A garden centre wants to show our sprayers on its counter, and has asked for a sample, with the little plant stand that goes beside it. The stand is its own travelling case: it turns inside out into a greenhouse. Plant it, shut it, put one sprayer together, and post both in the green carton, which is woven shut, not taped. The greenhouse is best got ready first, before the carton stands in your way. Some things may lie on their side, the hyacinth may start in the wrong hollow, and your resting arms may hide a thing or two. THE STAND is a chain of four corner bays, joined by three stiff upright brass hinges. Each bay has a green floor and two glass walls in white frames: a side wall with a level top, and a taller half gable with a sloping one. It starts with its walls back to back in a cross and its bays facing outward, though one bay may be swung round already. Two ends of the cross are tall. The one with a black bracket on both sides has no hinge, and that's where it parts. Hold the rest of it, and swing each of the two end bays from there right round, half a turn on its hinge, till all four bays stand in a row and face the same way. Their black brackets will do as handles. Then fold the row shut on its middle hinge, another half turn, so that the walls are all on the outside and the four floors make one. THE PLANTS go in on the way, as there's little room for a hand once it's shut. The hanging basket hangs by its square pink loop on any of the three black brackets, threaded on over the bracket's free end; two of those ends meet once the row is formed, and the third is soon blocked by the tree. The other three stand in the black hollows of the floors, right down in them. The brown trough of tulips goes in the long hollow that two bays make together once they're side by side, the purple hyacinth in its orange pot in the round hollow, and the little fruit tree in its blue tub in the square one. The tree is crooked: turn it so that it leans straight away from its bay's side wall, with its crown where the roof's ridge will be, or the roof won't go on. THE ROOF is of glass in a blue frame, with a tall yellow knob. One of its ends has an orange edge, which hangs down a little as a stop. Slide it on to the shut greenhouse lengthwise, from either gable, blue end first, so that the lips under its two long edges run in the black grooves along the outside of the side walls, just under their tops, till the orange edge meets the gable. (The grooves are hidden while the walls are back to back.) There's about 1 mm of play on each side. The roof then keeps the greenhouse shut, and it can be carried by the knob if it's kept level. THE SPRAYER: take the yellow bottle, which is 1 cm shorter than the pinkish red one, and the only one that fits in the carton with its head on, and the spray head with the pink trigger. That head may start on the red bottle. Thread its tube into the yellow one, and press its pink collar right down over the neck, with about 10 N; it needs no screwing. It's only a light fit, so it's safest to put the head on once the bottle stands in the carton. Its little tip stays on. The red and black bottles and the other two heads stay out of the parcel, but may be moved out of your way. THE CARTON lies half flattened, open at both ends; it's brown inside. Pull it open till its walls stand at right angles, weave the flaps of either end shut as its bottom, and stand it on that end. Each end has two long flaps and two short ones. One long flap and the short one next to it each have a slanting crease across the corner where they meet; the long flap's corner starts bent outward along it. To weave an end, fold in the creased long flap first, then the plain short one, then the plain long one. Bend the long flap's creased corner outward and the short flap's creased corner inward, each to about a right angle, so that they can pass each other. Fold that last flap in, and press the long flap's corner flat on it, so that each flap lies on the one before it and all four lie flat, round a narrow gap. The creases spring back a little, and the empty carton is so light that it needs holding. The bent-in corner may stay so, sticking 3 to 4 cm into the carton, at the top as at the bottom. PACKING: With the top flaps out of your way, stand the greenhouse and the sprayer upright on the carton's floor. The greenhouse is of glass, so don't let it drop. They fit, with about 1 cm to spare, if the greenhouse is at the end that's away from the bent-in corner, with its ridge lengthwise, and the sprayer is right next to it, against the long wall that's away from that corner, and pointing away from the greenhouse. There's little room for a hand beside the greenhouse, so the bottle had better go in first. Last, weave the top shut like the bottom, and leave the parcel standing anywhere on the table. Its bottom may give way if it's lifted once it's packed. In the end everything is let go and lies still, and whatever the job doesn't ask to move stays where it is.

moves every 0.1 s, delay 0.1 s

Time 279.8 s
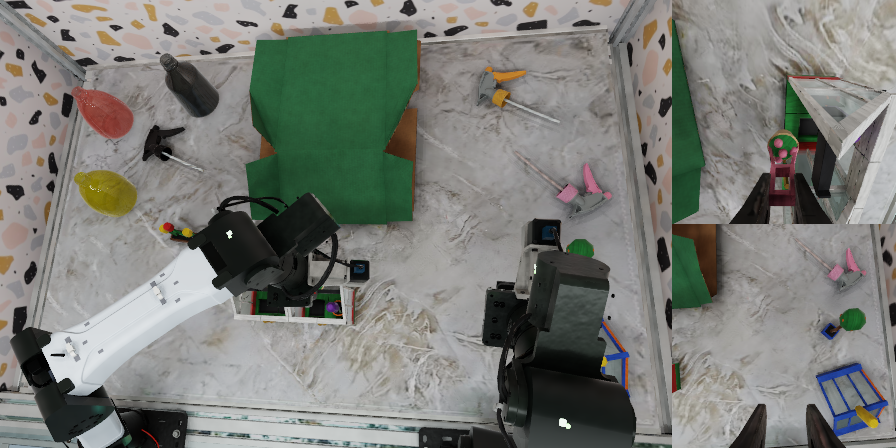C571 R533657271505587549599500489030 L460685280511599501498501400017

R499498504504498499500 L502489494500501497490
R499498504504498499500 L502489494500501497490
R499498504504498499500 L502488493499501497490
R500498504504498499500 L502488493499501497490
R500498504504498499500 L502489494499501497490
R499499504504498499500 L503489495500500496490
R499499504504498500500 L502489495500500496490
R499499503504498500500 L502489495500500496490
R499499503504498500500 L502489496499501497490
